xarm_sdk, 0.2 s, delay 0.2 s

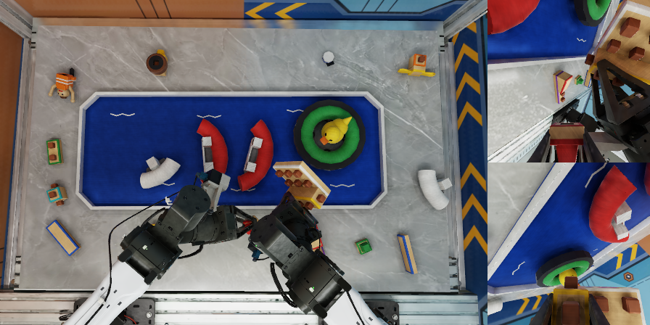R 286 -122 132, 60 -7 -79, 61 68 40, 31. L 239 -22 151, 2 -81 -59, 22 -57 79, 30. Camera 301 -10 860, 10 -1 -100, 1 -100 1
right.set_servo_cartesian([285.6, -122.0, 132.5, 153.2, 27.2, 125.4])
right.set_gripper_position(283)
left.set_servo_cartesian([239.3, -22.3, 151.2, 126.6, 9.9, 8.4])
left.set_gripper_position(274)

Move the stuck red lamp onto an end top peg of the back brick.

right.set_servo_cartesian([281.8, -123.9, 124.4, 155.6, 27.7, 127.0])
right.set_gripper_position(0)
left.set_servo_cartesian([233.3, -23.5, 162.3, 124.1, 9.2, 6.9])
left.set_gripper_position(0)
